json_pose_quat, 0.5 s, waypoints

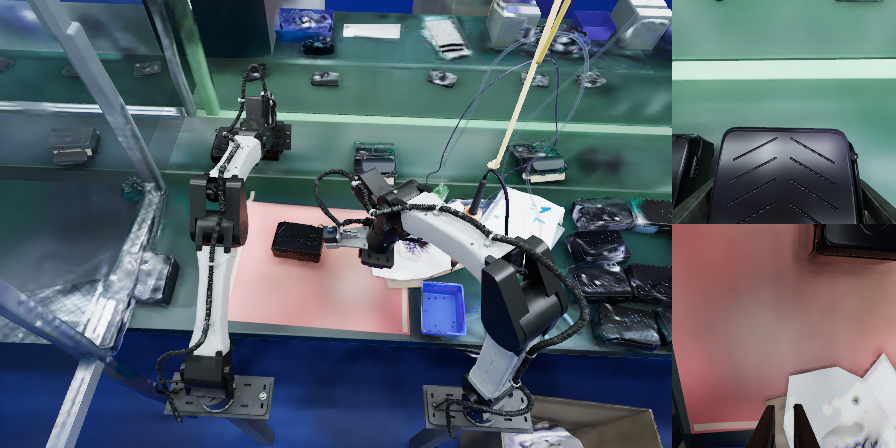R 275 -31 100, 6 21 -98, 100 -5 5, 13. L 677 241 69, 76 1 -65, -1 -100 -2, 88. Camera -164 23 891, 56 2 -83, 5 -100 1
{"right": {"position": [0.275, -0.031, 0.100], "rotation": [0.055, -0.718, -0.688, -0.096], "gripper": 0.013}, "left": {"position": [0.677, 0.241, 0.069], "rotation": [0.008, -0.908, 0.007, -0.419], "gripper": 0.088}}

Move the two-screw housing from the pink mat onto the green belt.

{"right": {"position": [0.258, -0.089, 0.097], "rotation": [0.024, -0.715, -0.691, -0.101], "gripper": 0.012}, "left": {"rotation": [0.007, -0.908, 0.007, -0.419], "gripper": 0.082}}
